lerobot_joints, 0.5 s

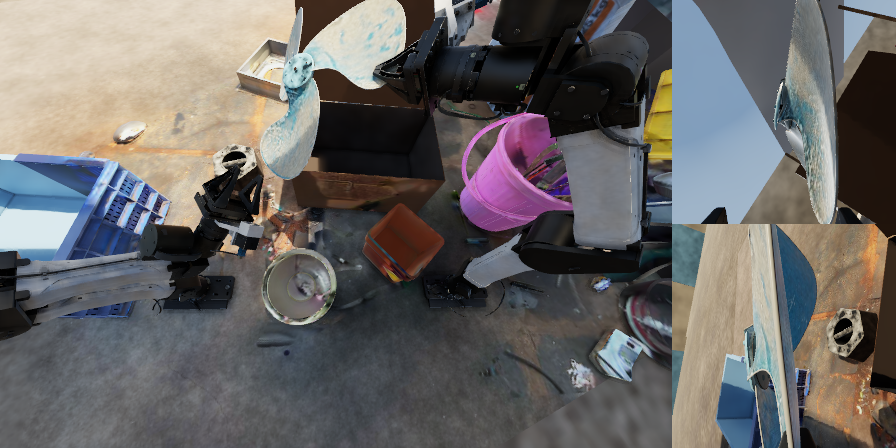R joints 49 96 134 -59 -4 63, 271 -69 495, 56 75 -35, 15 -51 -84, 3. L joints -63 51 13 73 -14 86, 165 169 355, 58 -60 55, 21 -54 -81, 50. Camera -84 16 710, 39 -5 -92, -1 -100 5
{"right_j1.pos": 48.9, "right_j2.pos": 95.5, "right_j3.pos": 134.3, "right_j4.pos": -59.5, "right_j5.pos": -3.9, "right_j6.pos": 62.8, "right_grip.pos": 3, "left_j1.pos": -63.0, "left_j2.pos": 51.1, "left_j3.pos": 13.0, "left_j4.pos": 72.9, "left_j5.pos": -14.5, "left_j6.pos": 86.2, "left_grip.pos": 53}

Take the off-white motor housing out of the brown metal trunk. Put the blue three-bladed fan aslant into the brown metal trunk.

{"right_j1.pos": 48.8, "right_j2.pos": 94.4, "right_j3.pos": 134.9, "right_j4.pos": -55.0, "right_j5.pos": -4.0, "right_j6.pos": 62.7, "right_grip.pos": 0, "left_j1.pos": -63.1, "left_j2.pos": 51.9, "left_j3.pos": 11.5, "left_j4.pos": 69.5, "left_j5.pos": -15.3, "left_j6.pos": 86.1, "left_grip.pos": 53}
